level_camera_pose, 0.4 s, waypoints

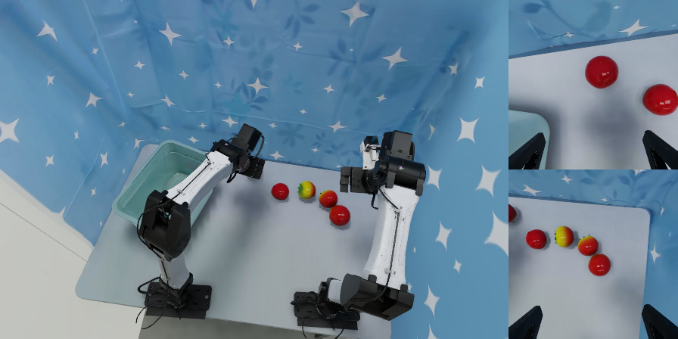R 316 673 425, 2 89 46, 100 1 -7, 95. L -12 798 567, 9 86 50, 96 5 -27, 95. Camera 971, 2 82 57, 100 -3 0
R579668356502589546600501493095 L497699392509586550596505473095

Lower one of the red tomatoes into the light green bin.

L505727410524580555592500460095
